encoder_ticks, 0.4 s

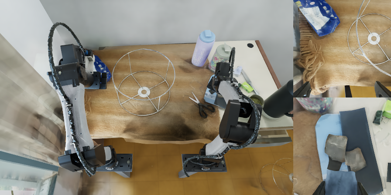R joints -10 95 62 -28 14 21, 382 -341 91, 42 -32 -85, -57 -82 2, 45. L joints 12 77 99 -83 7 12, 278 270 311, 49 -2 -87, -2 -100 0, 93. Camera -127 36 914, 48 2 -88, 1 -100 -2
1929,3125,2749,1734,2206,2283,45,2189,2921,3171,1099,2127,2184,93

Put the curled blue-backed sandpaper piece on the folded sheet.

1876,3238,2865,1776,2233,2302,41,2189,2921,3171,1099,2127,2184,93
